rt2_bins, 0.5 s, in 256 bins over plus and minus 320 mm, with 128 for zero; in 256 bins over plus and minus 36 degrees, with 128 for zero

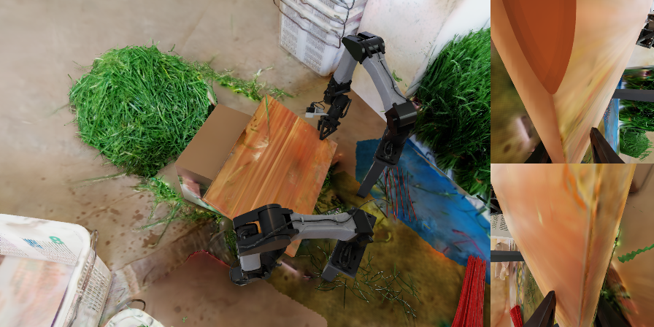R 261 -262 199, 11 80 -59, 39 -58 -72, 38. L 223 253 204, 12 -80 -59, -28 -60 75, 39. Camera 102 691 1365, 27 -48 -83, -87 -49 0

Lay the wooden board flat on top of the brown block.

0 137 127 144 123 162 127 170 137 130 144 130 162 128 164
